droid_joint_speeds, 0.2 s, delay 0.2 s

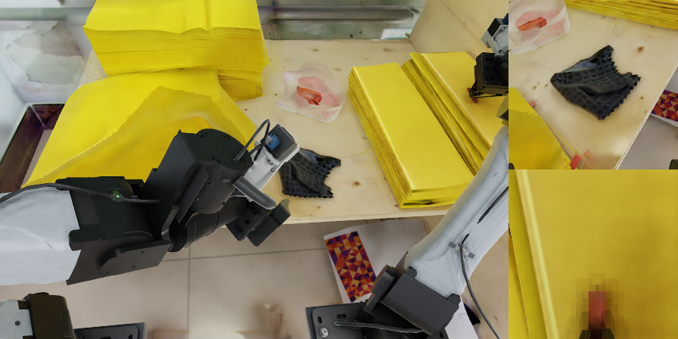R joints -42 122 109 -56 -13 -29, 397 -535 139, 42 -8 -91, -18 -98 0, 8. L joints -65 65 32 0 -17 4, 188 -62 157, 60 -61 -52, -78 -58 -23, 91. Camera -83 -5 545, 60 -10 -79, -10 -99 5

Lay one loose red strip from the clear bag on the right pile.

[0.00, 0.01, 0.02, -0.01, -0.01, 0.00, 0.95, 0.00, 0.00, 0.00, 0.00, 0.00, 0.00, 0.00]
